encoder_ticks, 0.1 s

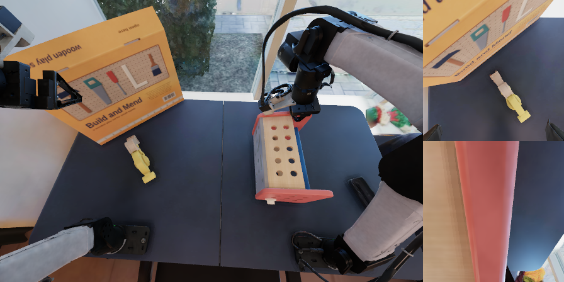R joints 19 120 111 -88 14 -69, 368 -228 147, -3 -26 -97, 100 -2 -2, 14. L joints 13 76 98 -84 7 12, 272 354 322, 48 -1 -87, -1 -100 1, 92. Camera 72 17 559, 44 4 -90, 5 -100 -2
2259,3411,3311,1048,2208,1261,14,2195,2915,3162,1093,2131,2185,92

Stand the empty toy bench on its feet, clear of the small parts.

2163,3336,3260,1079,2059,1180,0,2195,2915,3162,1093,2131,2185,92
